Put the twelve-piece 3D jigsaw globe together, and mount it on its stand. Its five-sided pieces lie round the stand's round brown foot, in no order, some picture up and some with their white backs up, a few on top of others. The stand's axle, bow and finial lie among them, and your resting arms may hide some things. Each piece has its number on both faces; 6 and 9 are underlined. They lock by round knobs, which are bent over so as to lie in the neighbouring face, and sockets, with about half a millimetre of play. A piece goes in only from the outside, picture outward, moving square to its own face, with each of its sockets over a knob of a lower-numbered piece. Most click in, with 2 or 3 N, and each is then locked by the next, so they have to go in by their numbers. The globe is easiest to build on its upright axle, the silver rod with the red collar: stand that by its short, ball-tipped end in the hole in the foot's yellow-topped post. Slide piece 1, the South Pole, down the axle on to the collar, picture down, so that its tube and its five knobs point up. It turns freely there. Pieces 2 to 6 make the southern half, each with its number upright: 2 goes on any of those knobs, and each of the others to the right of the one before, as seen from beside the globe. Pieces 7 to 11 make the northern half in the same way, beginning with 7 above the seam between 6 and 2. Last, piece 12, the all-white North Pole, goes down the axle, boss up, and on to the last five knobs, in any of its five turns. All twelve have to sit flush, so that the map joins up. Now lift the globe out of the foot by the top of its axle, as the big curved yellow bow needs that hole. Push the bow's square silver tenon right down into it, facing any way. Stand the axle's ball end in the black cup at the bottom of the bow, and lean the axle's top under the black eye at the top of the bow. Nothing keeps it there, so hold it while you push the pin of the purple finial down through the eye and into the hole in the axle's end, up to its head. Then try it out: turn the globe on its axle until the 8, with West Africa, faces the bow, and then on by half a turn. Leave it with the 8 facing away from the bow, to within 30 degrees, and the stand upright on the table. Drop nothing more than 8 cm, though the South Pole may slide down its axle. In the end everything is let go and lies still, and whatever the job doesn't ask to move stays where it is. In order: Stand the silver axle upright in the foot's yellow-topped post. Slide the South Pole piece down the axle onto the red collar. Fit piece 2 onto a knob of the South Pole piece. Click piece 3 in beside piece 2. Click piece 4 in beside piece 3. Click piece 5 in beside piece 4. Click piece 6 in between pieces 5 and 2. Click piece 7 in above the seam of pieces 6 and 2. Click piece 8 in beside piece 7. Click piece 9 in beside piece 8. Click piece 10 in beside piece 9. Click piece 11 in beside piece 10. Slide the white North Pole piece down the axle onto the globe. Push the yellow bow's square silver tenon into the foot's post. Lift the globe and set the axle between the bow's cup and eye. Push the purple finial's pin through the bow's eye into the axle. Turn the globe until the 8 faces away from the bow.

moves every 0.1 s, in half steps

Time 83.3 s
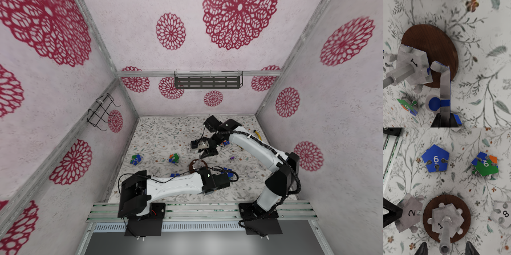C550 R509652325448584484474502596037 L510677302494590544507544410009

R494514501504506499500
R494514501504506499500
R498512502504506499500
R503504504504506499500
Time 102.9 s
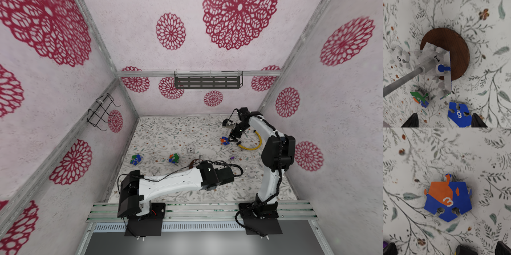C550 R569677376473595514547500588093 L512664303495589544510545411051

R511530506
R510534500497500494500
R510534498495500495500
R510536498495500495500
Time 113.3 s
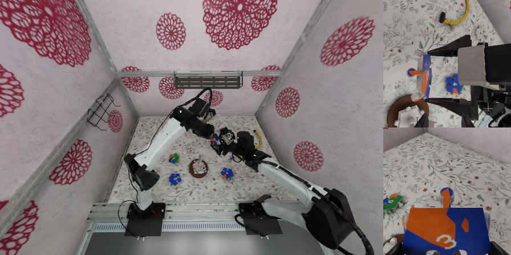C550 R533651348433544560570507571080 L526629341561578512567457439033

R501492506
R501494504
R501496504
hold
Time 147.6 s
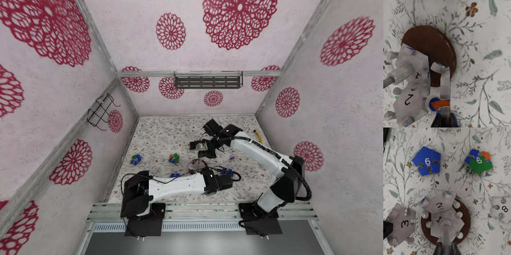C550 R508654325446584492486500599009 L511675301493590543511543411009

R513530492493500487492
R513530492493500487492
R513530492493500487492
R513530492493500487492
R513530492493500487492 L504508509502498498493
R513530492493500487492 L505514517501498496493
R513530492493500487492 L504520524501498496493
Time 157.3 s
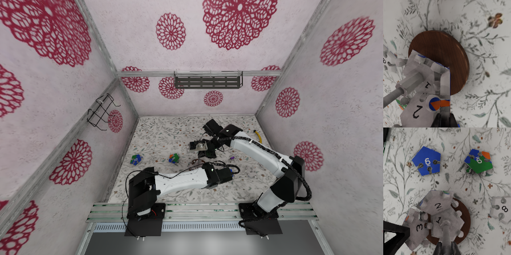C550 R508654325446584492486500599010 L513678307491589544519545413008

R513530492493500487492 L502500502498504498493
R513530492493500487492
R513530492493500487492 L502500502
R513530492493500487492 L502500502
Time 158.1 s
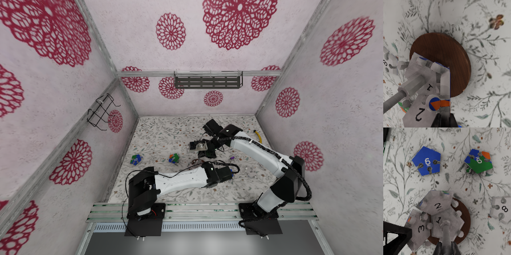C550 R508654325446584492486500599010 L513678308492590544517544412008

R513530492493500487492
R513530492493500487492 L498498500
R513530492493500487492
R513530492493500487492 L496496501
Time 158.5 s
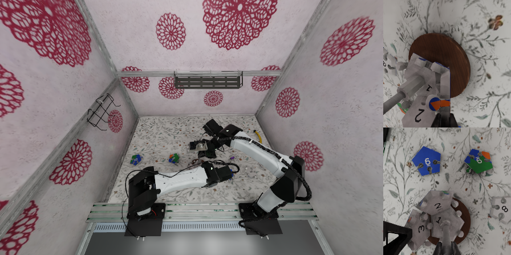C550 R508654325446584492486500599010 L514678308492590543518544412008

R513530492493500487492 L496496501
R513530492493500487492 L496496501
R513530492493500487492 L496498501
R513530492493500487492 L496498501
R513530492493500487492
R513530492493500487492
R513530492493500487492
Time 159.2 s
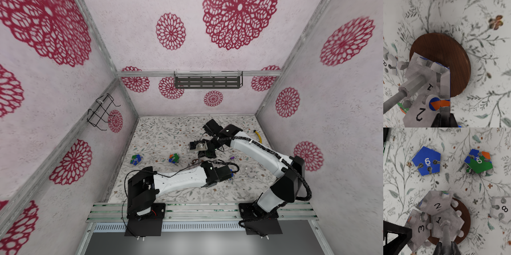C550 R508654325446584492486500599010 L513677308493590543518543412008

R513530492493500487492
R513530492493500487492
R513530492493500487492
R513530492493500487492
R513530492493500487492 L500498502502496502493
R513530492493500487492 L501496504502494502493
R513530492493500487492 L499496506502494502493
R513530492493500487492 L501496508502494500493
R513530492493500487492 L502492512504494499493
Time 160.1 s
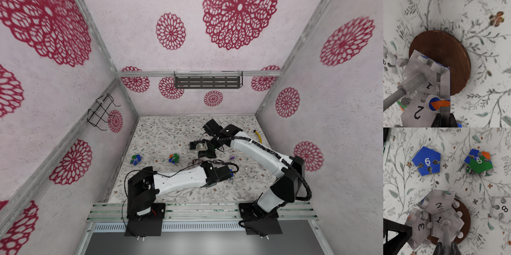C550 R508654325446584492486500599010 L513677308492590543518543412008

R513530492493500487492 L501488516506494501493
R513530492493500487492 L501484518508494500493
R513530492493500487492 L502480522510494500493
R513530492493500487492 L503478526512494500493
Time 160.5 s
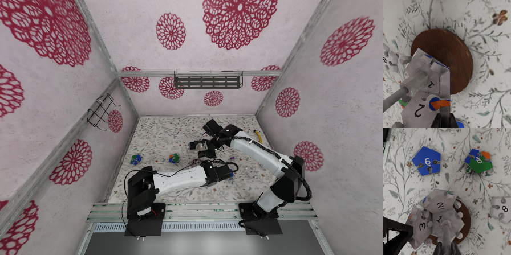C550 R508654325446584492486500599010 L512677309491590543518544412008

R513530492493500487492 L501476528514494501493
R513530492493500487492 L503478528514496501493
R513530492493500487492 L503478528514496499493
R513530492493500487492 L503480528514496501493
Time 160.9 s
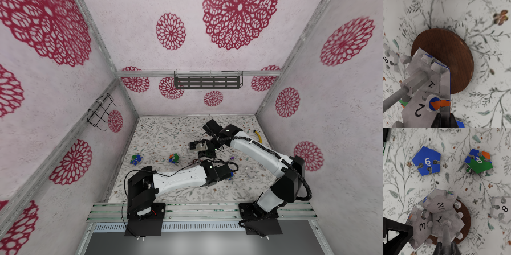C550 R508654325446584492486500599010 L512676309491590543518544412008

R513530492493500487492 L503480528514496501493
R513530492493500487492 L504484522512496500493
R513530492493500487492 L505488517510496500493
R513530492493500487492 L506494511506498501493
R513530492493500487492 L505500505504498499493
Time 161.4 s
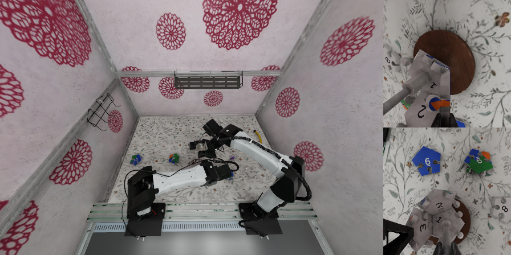C550 R508654325446584492486500599010 L512676309491590543519544412008

R513530492493500487492 L506504501500498500493
R513530492493500487492 L506504501
R513530492493500487492 L506504501
R513530492493500487492 L506504501
R513530492493500487492 L506504501
R513530492493500487492 L506504501
R513530492493500487492 L506504499
R513530492493500487492 L504504499
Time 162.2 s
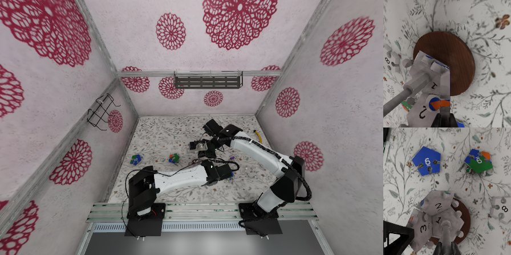C550 R508654325446584492486500599010 L513676310491590543519544412008

R513530492492500487492
R513530492493500487492
R513530492493500487492
R513530492492500487492
R513530492493500487492 L497496507502500500493
R513530492493500487492 L494490513506498501493
R513530492493500487492 L493486518508500500493
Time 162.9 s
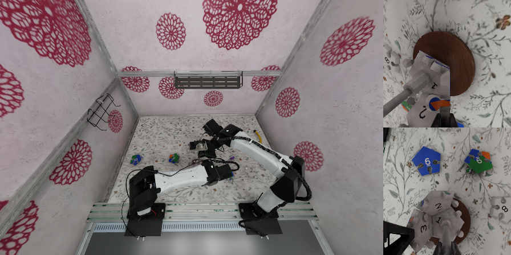C550 R508654325446584492486500599010 L513676310491590543520544413008

R513530492493500487492 L492482522511498502493
R513530492493500487492 L491478526513498502493
R513530492493500487492 L489472530517498503493
R513530492493500487492 L489476529515498503493
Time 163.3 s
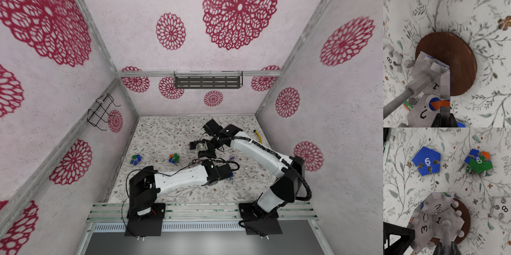C550 R508654325446584492486500599010 L513676310491589544520545413008

R513530492493500487492 L489478529515498503493
R513530492493500487492 L489478529514498501493
R513530492493500487492 L489480529514498501493
R513530492493500487492 L489480527514498501493
R513530492493500487492 L489480527514498501493
R513530492493500487492 L492486520511500502493
R513530492493500487492 L493490516508500500493
R513530492493500487492 L496494511506500501493
R513530492492500487492 L496494509
R513530492492500487492 L497498505504500499493
R513530492493500487492 L498502500502502500493
R513530492493500487492 L499506496498502498493
R513530492493500487492 L499508496
R513530492493500487492 L499508496
R513530492493500487492 L499508496
R513530492493500487492 L499508496
R513530492493500487492 L499506496
R513530492493500487492 L499506496
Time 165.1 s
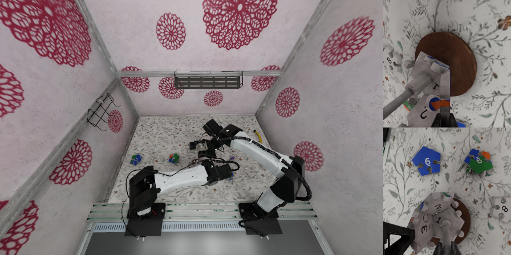C550 R508654325446584492486500599010 L513676310491589544519545413008

R513530492493500487492 L499504496
R513530492492500487492
R513530492493500487492
R513530492493500487492
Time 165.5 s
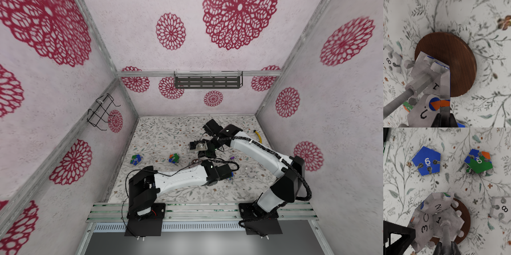C550 R508654325446584492486500599010 L513676310491589544519545413008

R513530492493500487492
R509522492494500491492
R505514495497500494492
R501506496497500496492
R497500496498498498492
R499500496498500498522 L500500498498500500540
R499502496500500498522 L500500498498500500540
R497500496500500498517 L499502496498500500532
R493496497 L502504489496502501507
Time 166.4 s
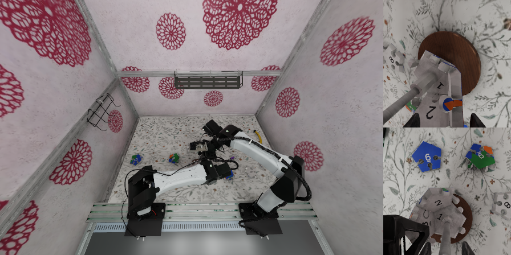C550 R509655325449586493487501599030 L512676311491589545520546414049

R492492500 L504506489
R490492500501496506500 L504506489
R490492500501496506500 L502504491
R490492500501498506500 L501506494
R496484503501498506500 L500498492
R503478506 L500490492
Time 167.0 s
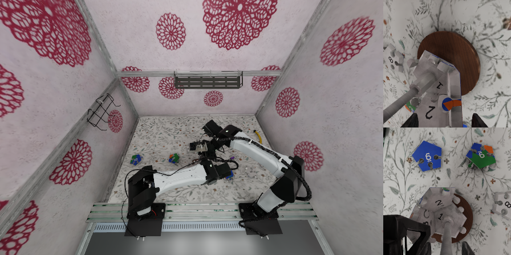C550 R509655324449586492487501599030 L512676311491589544520545413052

R509466506 L502480487
R516456507 L505470485
R515464505 L508460480
R513476502 L506456478
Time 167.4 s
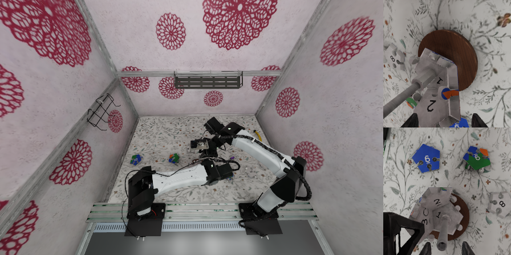C550 R510652325448585493487500599030 L513673310490589544518545413052

R518474499 L501466484
R525462503498498502500 L498478488
R540460517500506502500 L497488493
R552466527500512500500 L499490494
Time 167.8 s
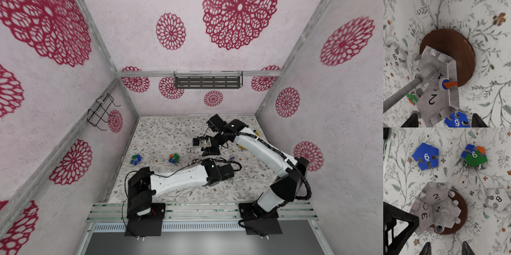C550 R512648326448585493488500599030 L513670308490589544518545413052

R569482532499518496500 L504480489
R580482536501522496500 L507470482
R585480539503524495500 L510462478
R590480534505524493500 L509470484497498496500
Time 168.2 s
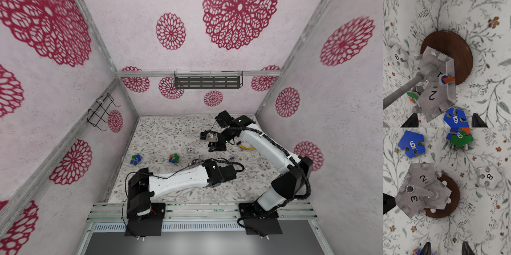C550 R522649333450587497500504600030 L514667306492589544518545413052

R595480529507526493500 L504480491495496497500
R596480525506526491500 L504488497494496499500
R601484518504526489500 L516494501487498498500
R603488515504526487500 L531498504483500495500
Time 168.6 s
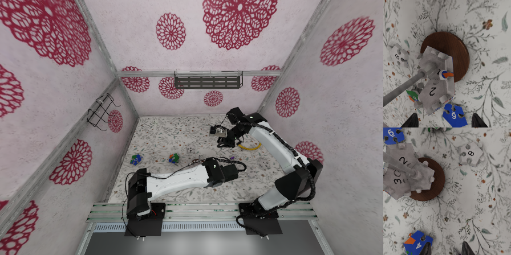C550 R537647340454588506518503598030 L516663305494591542520542411052

R602492511502526487500 L542506506479502496500
R605492505502528487500 L547518514473506497509
R604490501502528487500 L554520514469510498509
R603490497502528487500 L558520516469512496505
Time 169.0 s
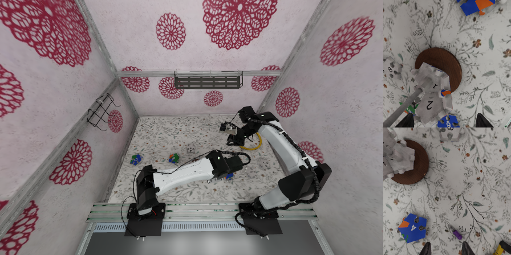C550 R552647344459590512534503594030 L524662307500595532521531407060

R602490491500528488500 L560518515468514492509
R603492487499528486500 L558518514468516492509
R603492483497528486500 L556518516468516490505
R601492477497528486500 L556518518467516488509
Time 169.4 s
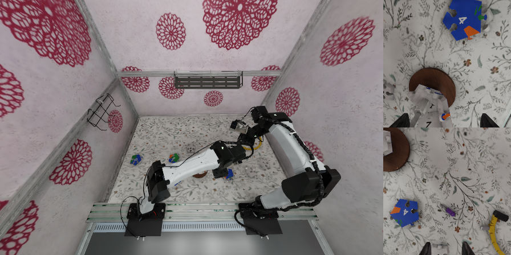C550 R567647344466592517549502587030 L533661311508598519518517403070

R600492471497530486500 L557518520469518486509
R595494466495528487500 L554518518469518486505
R594494460495528487500 L550522519470520483509
R593494456493530487500 L546526518472520481509
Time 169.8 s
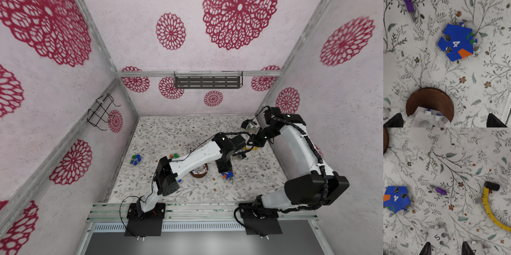C550 R582646342473594520563502577030 L541661315518598506513504401083

R589496455493528487500 L540528517474520482505
R558494463496518491500 L536532518476520478509
R531494472497508493500 L536534520479520475509
R512496477499500494500 L523550514480520471505
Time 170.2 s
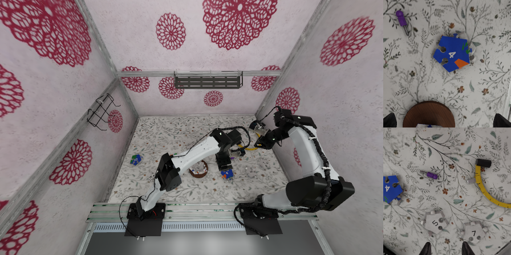C550 R591646339478595521571502570030 L544664318526596495507493401093

R508496480 L512564512482520471500
R507494482 L507570507484520466500
R507494484 L518542511490518459500
R506494487 L527518511495518454500
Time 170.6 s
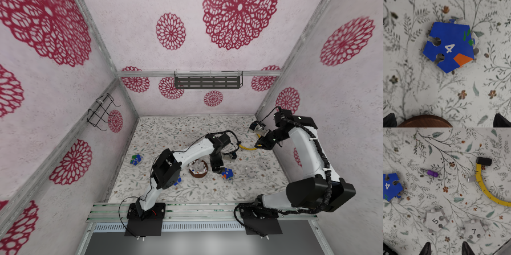C550 R591646338479596520571501570030 L540679318529594483502481402093

R504496489 L538508507501514461500
R503500493 L541504502502512469500
L540504499501510475500
L534504496500508480500
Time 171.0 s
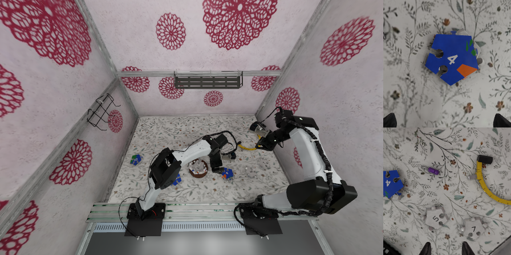C550 R591646337480596520570500571030 L542682319539590482497482402093

L528510495499508484500
L523512494498506488500
L523514492498506488500
L522520488496506491500
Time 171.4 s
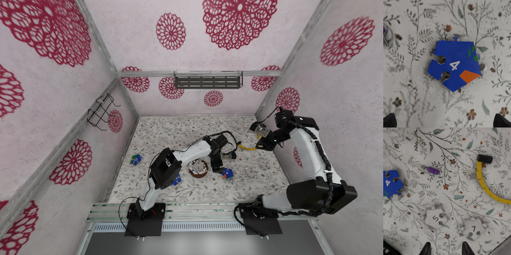C550 R591646337480596520570500571030 L544683320542589483496483402093

L520522486497506493500
L518518488497506493500
L517516491495506493500
L513516492495504495500
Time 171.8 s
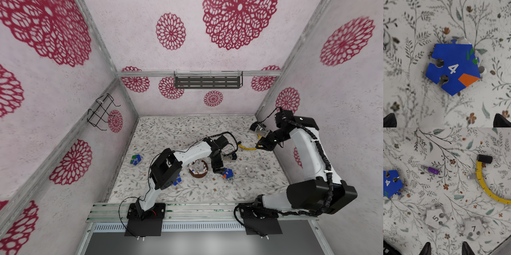C550 R591646337480596520570500571030 L545683319543589483495484401093

L511516492495504495500
L511516492495504495500
L511516492495504495500
L509514492495504497500
L507514495495504497500
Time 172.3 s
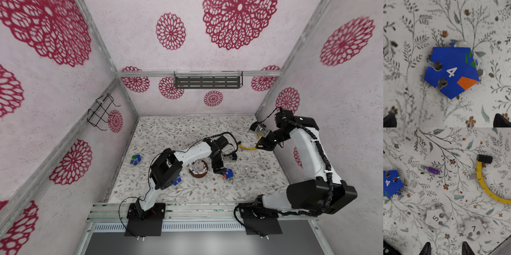C550 R591646337480596520570500571030 L546684319544588482494483402093

L503512495
L502508498
hold
hold
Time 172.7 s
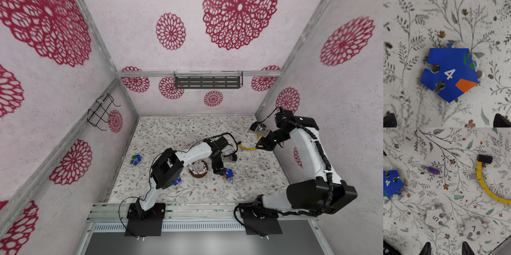C550 R591646337480596520570500571030 L546685318545587480493481402093

hold
hold
L509514496
L517524491498500500500
L522532488496498501500
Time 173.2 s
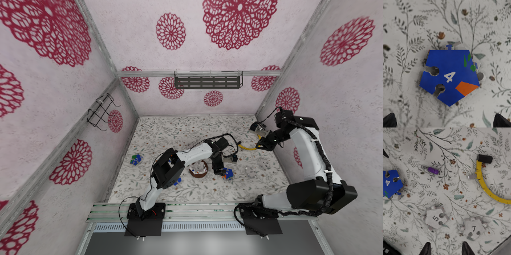C550 R591646337480596520570500571030 L548687317544587479491481402093

L520530486
L517520491496496499500
L513514495
L512514498
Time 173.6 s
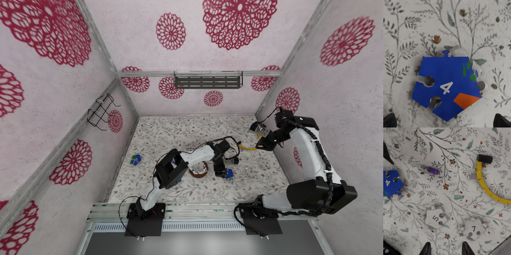C550 R591646337480596520570500571030 L550691316545587478491480402093

L511518496
L511520494
L511518492
L507512495
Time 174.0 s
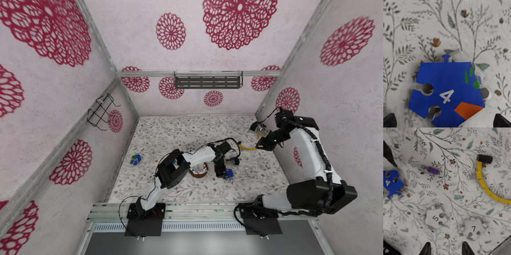C550 R591646337480596520570500571030 L552694315545587478490480402093

L504508497
L500504500
L498504500
L498504498
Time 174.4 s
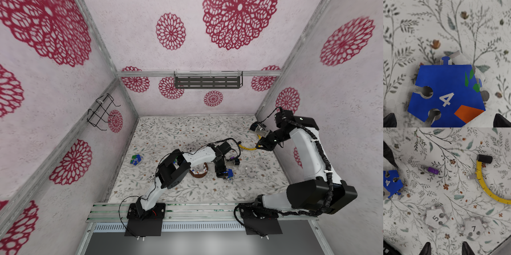C550 R591646337480596520570500571030 L552694315545586478491480402093

L498504498
hold
hold
hold
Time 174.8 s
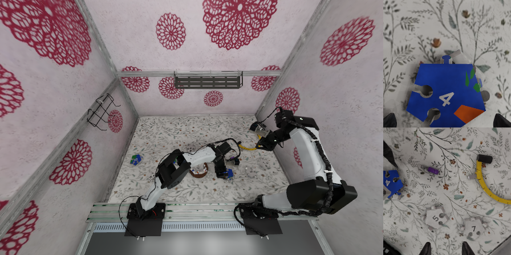C550 R591646337480596520570500571030 L552694315545586478492479403093

hold
L502504498
L504508497
L507512497
